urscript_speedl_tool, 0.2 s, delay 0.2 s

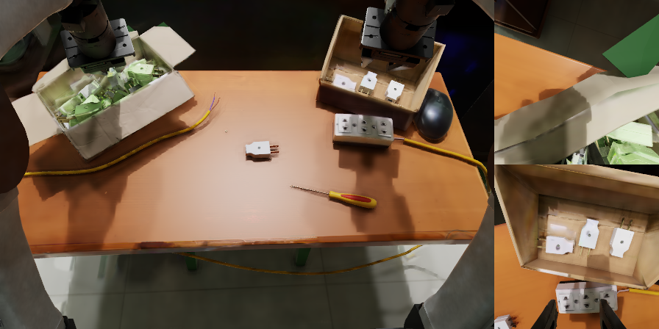R 224 434 419, 3 97 26, 98 3 -22, 39. L -241 482 447, -13 95 27, 94 3 35, 19. Camera 564, 1 89 46, 100 -1 0

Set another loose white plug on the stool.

speedl(in_tool([0.000, 0.000, 0.000, 0.00, 0.00, 0.00]), a=5) # right
rq_move(149) # right
speedl(in_tool([0.055, 0.007, -0.161, 0.00, 0.00, 0.00]), a=5) # left
rq_move(255) # left
